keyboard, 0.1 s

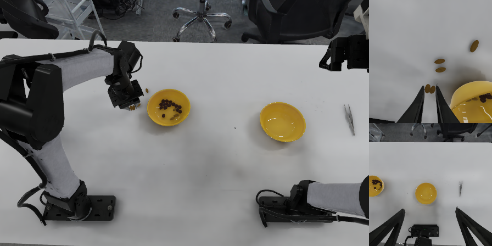R 361 392 355, -1 88 47, 100 1 -1, 92. L -190 671 417, 3 100 4, 90 -4 44, 19. Camera 715, -1 89 46, 100 1 0

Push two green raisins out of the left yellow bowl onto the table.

L> f2 x1
